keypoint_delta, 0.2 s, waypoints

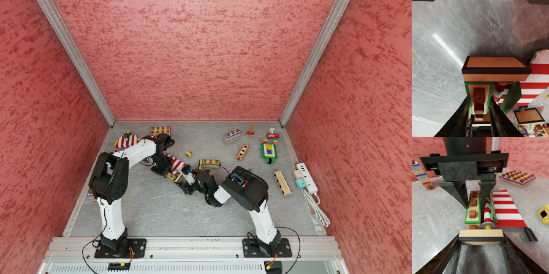R -117 862 426, -81 33 47, 51 2 86, 63. L -193 860 452, 14 99 -8, 50 0 86, 31. Camera 893, 1 77 63, 100 -1 0

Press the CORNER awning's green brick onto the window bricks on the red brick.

R499505498508503514495502490 L503510497494499482506498506
